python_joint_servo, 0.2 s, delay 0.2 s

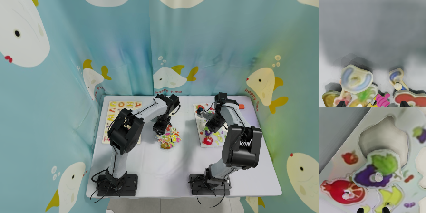R joints -9 92 60 -58 0 -54, 264 -271 69, -1 0 -100, 70 -71 -1, 20. L joints -39 114 85 -67 1 -107, 266 11 58, -10 6 -99, 92 -38 -12, 56. Camera -115 18 930, 52 0 -85, -1 -100 0
right.servo_j([-0.162, 1.606, 1.044, -1.020, 0.005, -0.938])
right.gripper.move(0.020)
left.servo_j([-0.682, 1.998, 1.482, -1.170, 0.021, -1.865])
left.gripper.move(0.056)

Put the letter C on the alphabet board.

right.gripper.move(0.019)
left.servo_j([-0.678, 2.055, 1.416, -1.164, 0.063, -1.817])
